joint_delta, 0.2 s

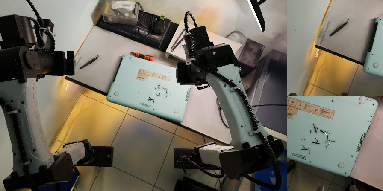R joints 17 84 85 -80 -3 17, 268 -138 214, 17 10 -98, 2 -100 -10, 26. L joints 13 76 98 -85 6 12, 269 275 314, 46 0 -89, 0 -100 0, 94. Camera -15 10 892, 31 0 -95, 3 -100 1

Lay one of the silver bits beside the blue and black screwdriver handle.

R558549491509514569499
